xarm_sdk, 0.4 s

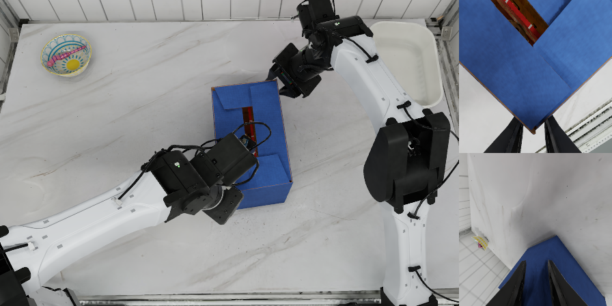R 491 -98 94, 16 46 -87, -58 -67 -46, 35. L 227 21 113, 25 -20 -95, -62 -78 0, 30. Camera -7 6 846, 40 0 -91, -1 -100 0
right.set_servo_cartesian([491.2, -98.2, 94.4, -152.1, 9.4, -36.1])
right.set_gripper_position(319)
left.set_servo_cartesian([227.5, 21.4, 113.0, 179.7, -18.7, -38.6])
left.set_gripper_position(275)

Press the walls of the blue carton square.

right.set_servo_cartesian([477.6, -96.6, 106.1, -153.0, 10.5, -35.1])
right.set_gripper_position(325)
left.set_servo_cartesian([228.3, 20.6, 112.8, 179.7, -18.9, -38.7])
left.set_gripper_position(273)
